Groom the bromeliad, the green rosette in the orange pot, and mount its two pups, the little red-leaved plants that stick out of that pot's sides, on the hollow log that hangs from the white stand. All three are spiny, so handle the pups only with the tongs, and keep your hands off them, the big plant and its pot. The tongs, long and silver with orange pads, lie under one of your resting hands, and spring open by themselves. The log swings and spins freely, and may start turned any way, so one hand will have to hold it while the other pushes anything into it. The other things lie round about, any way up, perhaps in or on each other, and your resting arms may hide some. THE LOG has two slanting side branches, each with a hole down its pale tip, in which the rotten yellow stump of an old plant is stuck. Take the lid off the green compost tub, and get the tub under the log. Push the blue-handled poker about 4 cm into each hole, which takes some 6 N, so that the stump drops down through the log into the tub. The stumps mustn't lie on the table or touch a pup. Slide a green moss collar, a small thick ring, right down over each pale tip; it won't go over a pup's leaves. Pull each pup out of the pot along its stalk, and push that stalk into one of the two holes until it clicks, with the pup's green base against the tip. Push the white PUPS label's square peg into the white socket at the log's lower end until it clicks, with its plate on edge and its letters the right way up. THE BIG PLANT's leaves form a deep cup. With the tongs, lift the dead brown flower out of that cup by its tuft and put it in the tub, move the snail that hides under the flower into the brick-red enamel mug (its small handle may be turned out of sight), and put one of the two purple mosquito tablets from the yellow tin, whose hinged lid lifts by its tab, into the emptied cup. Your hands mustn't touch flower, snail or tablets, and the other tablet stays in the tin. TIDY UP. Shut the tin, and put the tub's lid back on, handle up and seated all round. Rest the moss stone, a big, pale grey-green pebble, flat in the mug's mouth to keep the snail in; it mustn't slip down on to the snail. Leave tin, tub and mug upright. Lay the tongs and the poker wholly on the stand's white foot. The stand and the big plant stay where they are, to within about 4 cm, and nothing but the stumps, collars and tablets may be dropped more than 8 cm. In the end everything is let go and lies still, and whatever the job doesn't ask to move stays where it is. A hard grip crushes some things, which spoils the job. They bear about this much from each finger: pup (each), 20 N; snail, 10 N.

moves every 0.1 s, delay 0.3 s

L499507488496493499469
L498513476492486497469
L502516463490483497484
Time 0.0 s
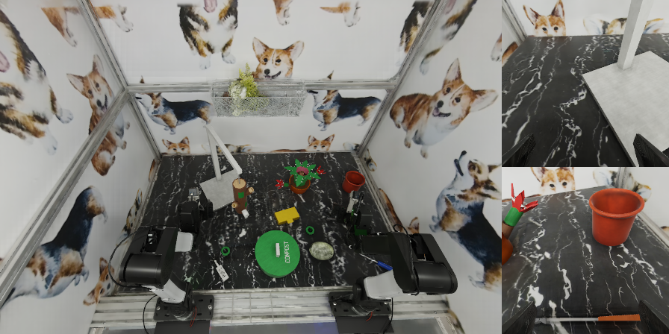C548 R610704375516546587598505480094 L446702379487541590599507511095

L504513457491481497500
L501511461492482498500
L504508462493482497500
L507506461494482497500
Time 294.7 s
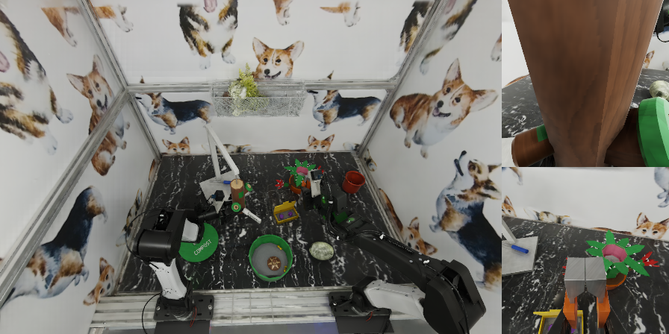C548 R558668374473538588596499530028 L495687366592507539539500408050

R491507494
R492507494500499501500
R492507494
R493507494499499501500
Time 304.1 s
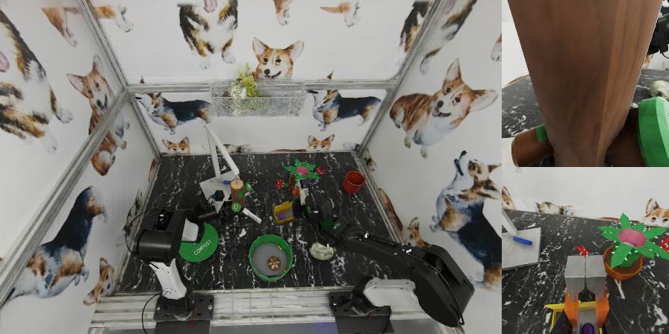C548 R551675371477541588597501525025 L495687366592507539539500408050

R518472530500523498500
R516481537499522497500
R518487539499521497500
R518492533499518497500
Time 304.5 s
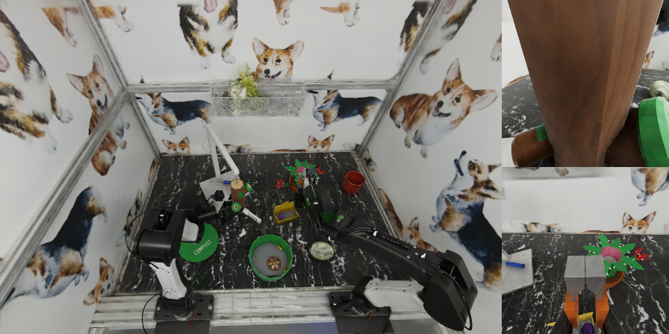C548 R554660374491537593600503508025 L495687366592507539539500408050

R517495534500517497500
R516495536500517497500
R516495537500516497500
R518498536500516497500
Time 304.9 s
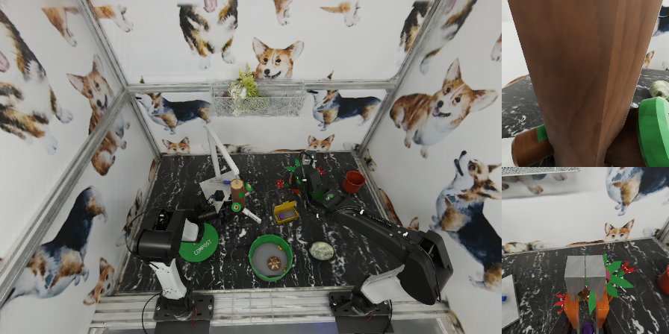C548 R556654387509536593599503490025 L495687366592507539539500408050

R518500531500514497500
R517502527500513497500
R514504522500511497500
R511505514499509497500
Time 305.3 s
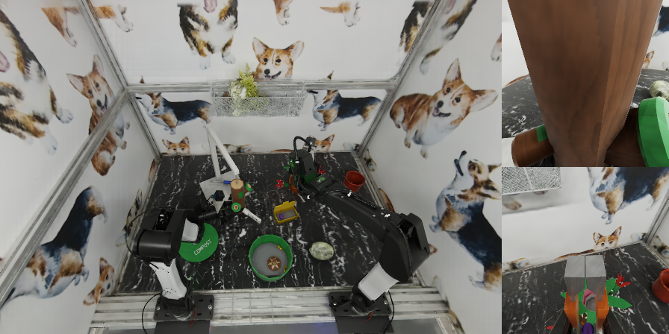C548 R559651400522534591597503475025 L495687366592507539539500408050

R510506511499508497500
R510506510499507497500
R510506510499506498500
R510507509499506497500
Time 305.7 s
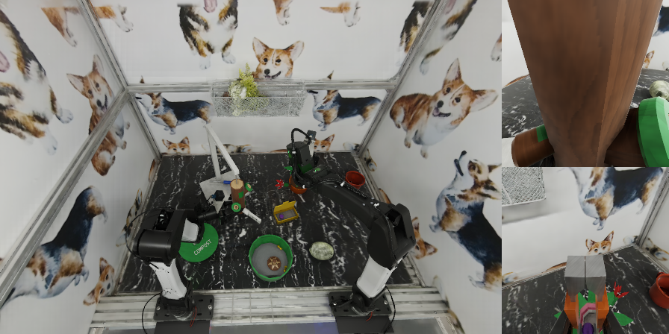C548 R562650407531533589594503467025 L495687366592507539539500408050

R509507509498506497500
R508506509498506497500
R508507509498506498500
R508508506498505497500
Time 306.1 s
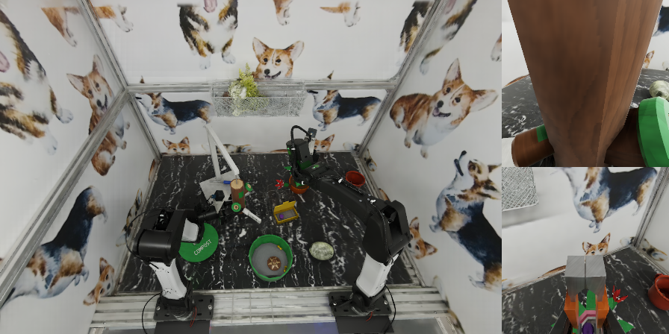C548 R564650410534532588593503463025 L495687366592507539539500408050

R507508503498504497500
R505508501498503497500
R504507500498502497500
R504507500498502497500
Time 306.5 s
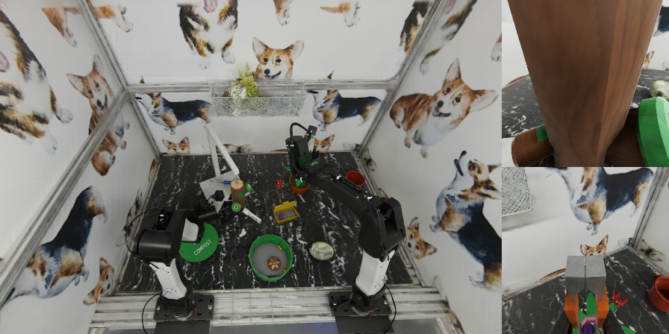C548 R565650412537532587591504460025 L495687366592507539539500408050

R504507500498502497500
R503508500498502498500
R502507500498501498500
R502505500
R501502500
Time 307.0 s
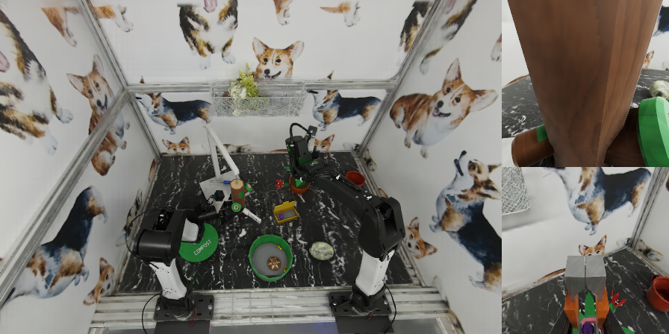C548 R565650412538532587591503459025 L495687366592507539539500408050

hold
hold
hold
hold
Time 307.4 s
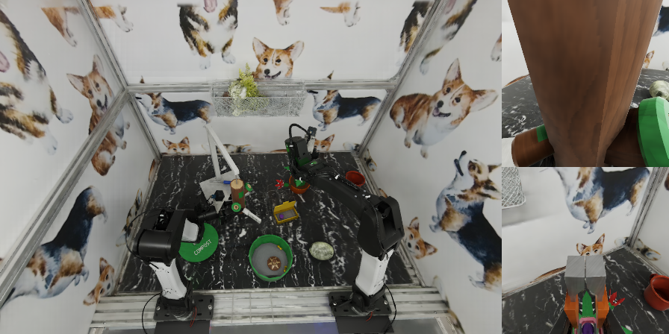C548 R566651413540532586591501458025 L495687366592507539539500408050

R499508500
R499515501501500501500
R499515501
R499515501
R498510501
R499510501502499501500
R499507501
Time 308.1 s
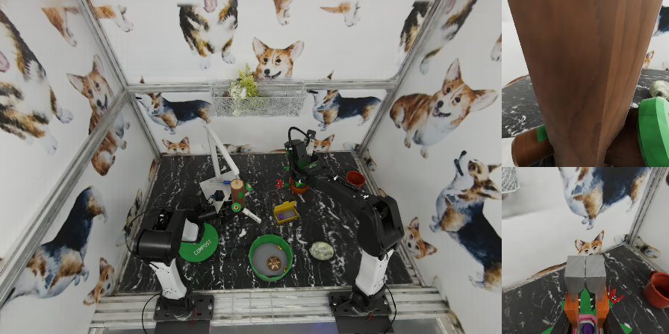C548 R566655412540533585591500458025 L495687366592507539539500408050

R498506501
R498505501
R499507501501500501500
R499508501
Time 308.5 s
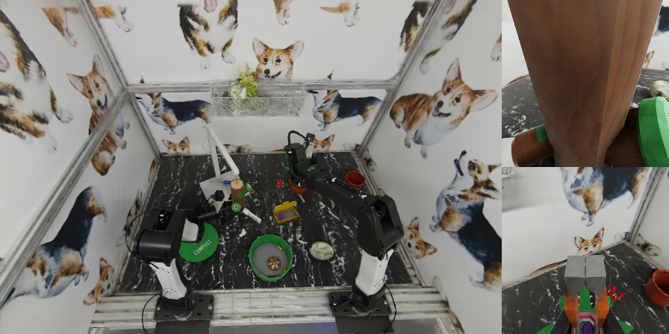C548 R566659412540533585591500458025 L495687366592507539539500408050

R498506501
R499505501
R499504501
R499503501
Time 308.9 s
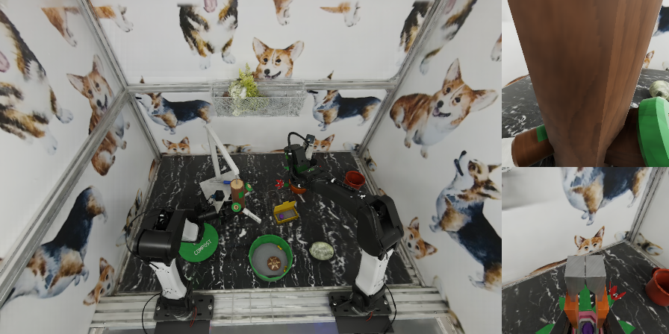C548 R566660412540533585591500458025 L495687366592507539539500408050

R499503501
R499503501
R499503501
R499502501
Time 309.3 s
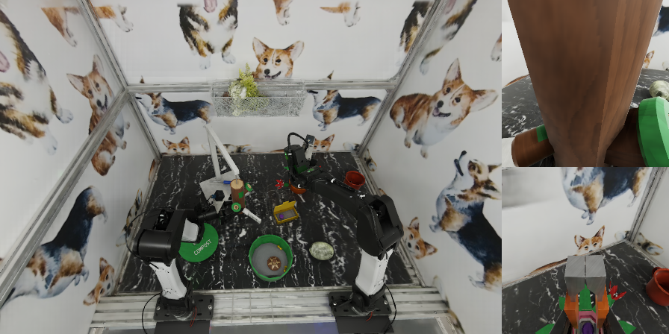C548 R566661412540533585591500458025 L495687366592507539539500408050

hold
hold
hold
hold
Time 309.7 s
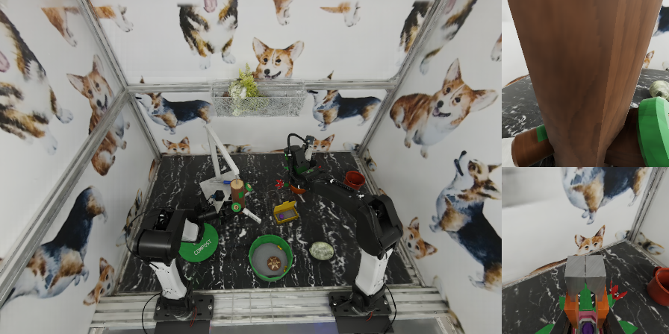C548 R566662412540533586591500458025 L495687366592507539539500408050

hold
R498502500
R497504500502500501500
R497509500
R498513500
R498514501
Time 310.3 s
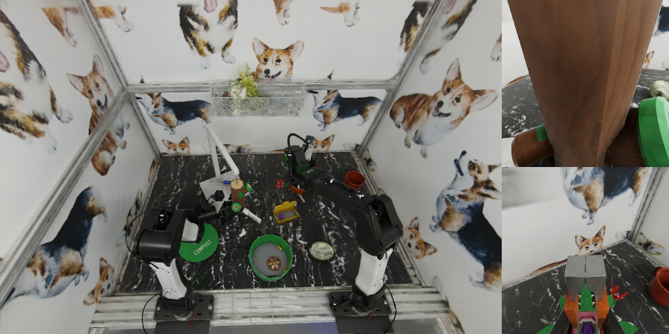C548 R566662412540533586591501458025 L495687366592507539539500408050

R498513502
R498512501
R499512501
R499512501
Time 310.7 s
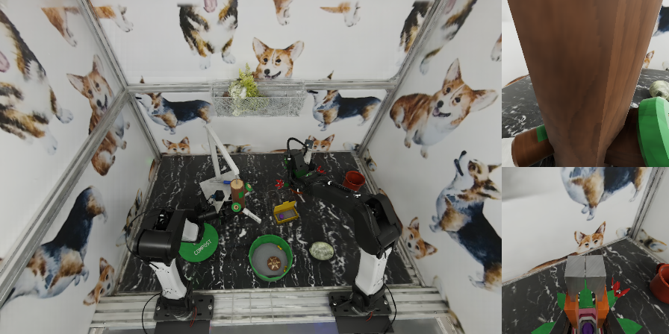C548 R566667412540533586591501458025 L495687366592507539539500408050

R498512501
R498512501501500500500
R499510501
R499508500
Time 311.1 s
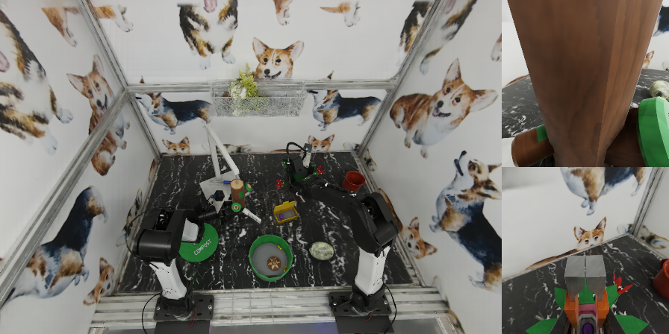C548 R566672412540533586591501458025 L495687366592507539539500408050

R499504500
R499503500
R499504500500500500500
R499507500
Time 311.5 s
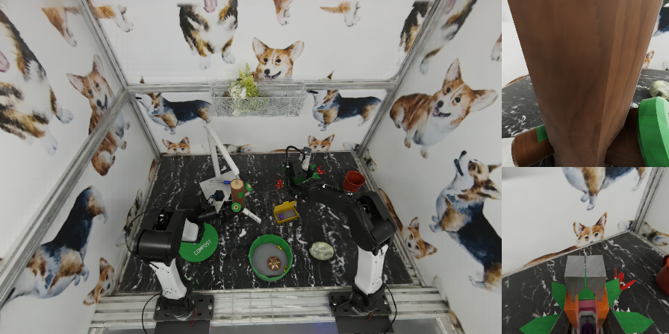C548 R566676412540533586590501457025 L495687366592507539539500408050

R499509500
R499507500
R499504500
hold
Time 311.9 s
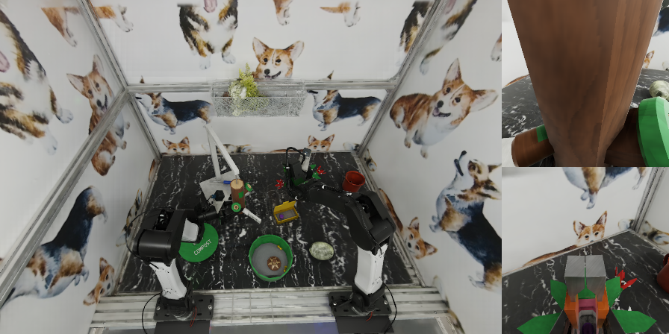C548 R566678412540533586590501457025 L495687366592507539539500408050

hold
hold
R499501499499500499514
R499501499499500499506
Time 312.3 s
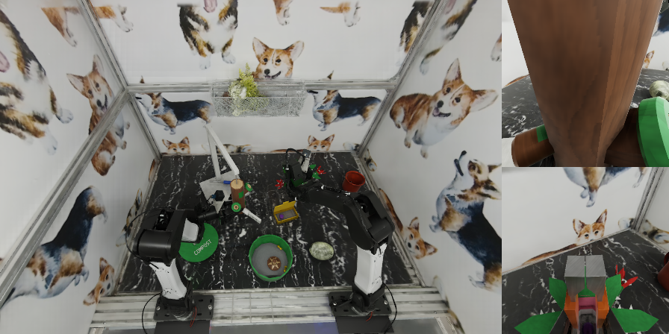C548 R566679412540532586590501457025 L495687366592507539539500408050

hold
hold
hold
hold
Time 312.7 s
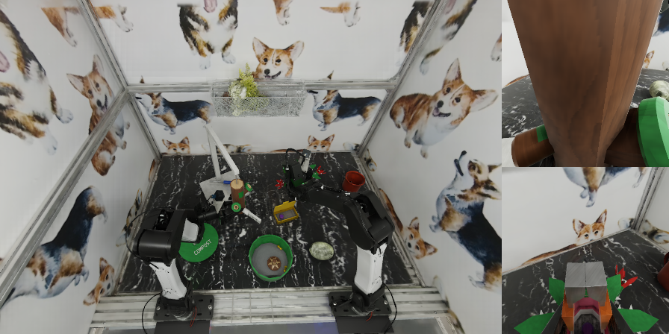C548 R566679412540532586590501457034 L495687366592507539539500408050

hold
hold
hold
hold
hold
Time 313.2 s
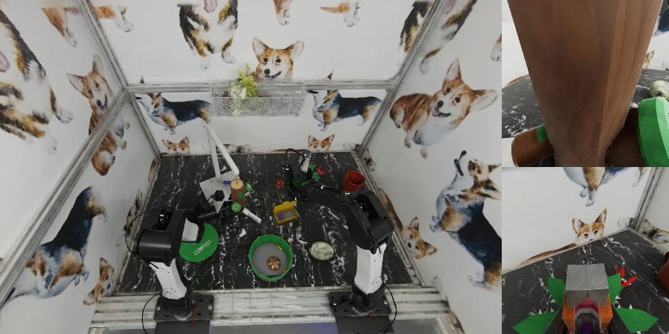C548 R566679412540533585590500457032 L495687366592507539539500408050

R500498500
R500498501
R500498501
R500498501
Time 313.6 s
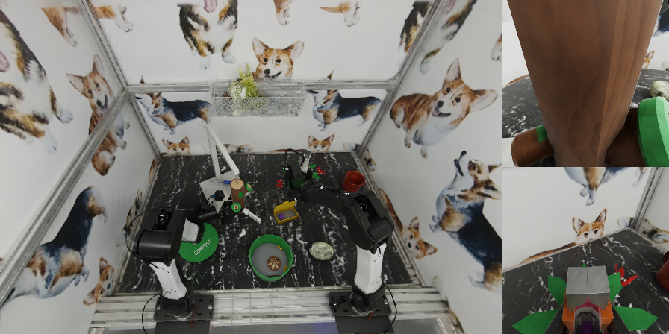C548 R566680412540533585590500457032 L495687366592507539539500408050

R500498501
R500498501
R500498501
R500498501
R500498501
R500498501501500501494
R500498501501500501494
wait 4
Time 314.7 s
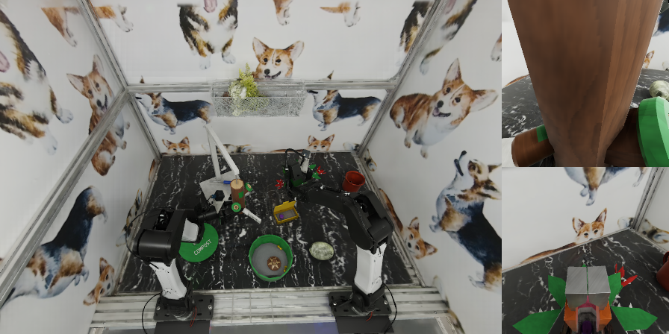C548 R566680412540533585590500457027 L495687366592507539539500408050

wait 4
R500493500
R501488499500499500500
R501484498
R502482497
R502479496498500499500
R503476495
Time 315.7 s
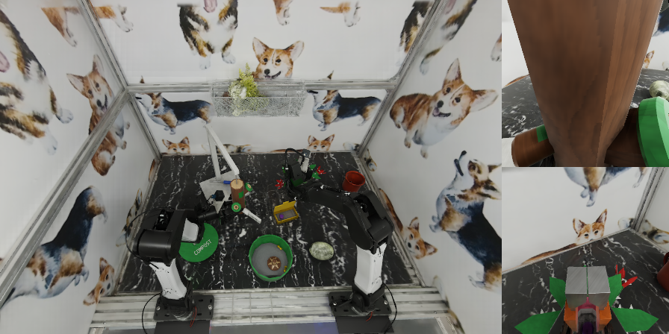C548 R566679412540533585590500457027 L495687366592507539539500408050

R503468494498500499500
R505463492
R505457492
R505455492
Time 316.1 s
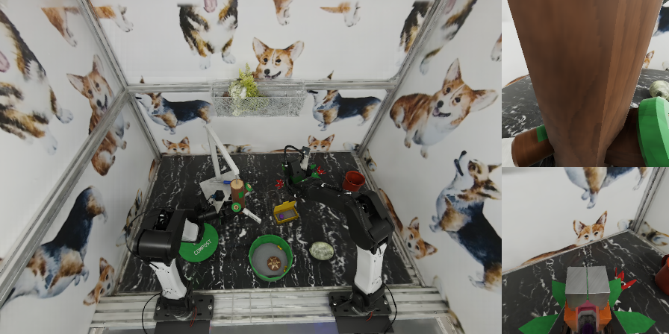C548 R566676413541534585590499457027 L495687366592507539539500408050

R505455492
R505456492
R504456493500500500500
R504456493501500501500
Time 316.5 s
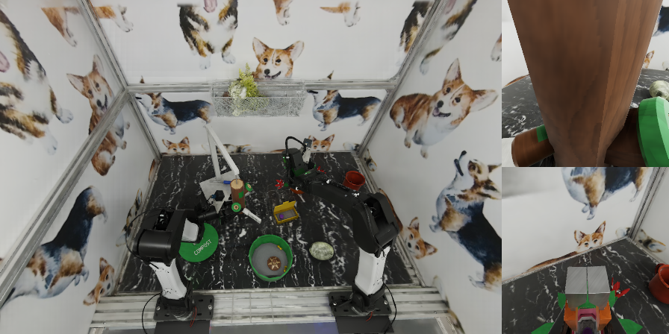C548 R565665413541533585590499457027 L495687366592507539539500408050

R504468493
R505480492
R505490491
R504493492
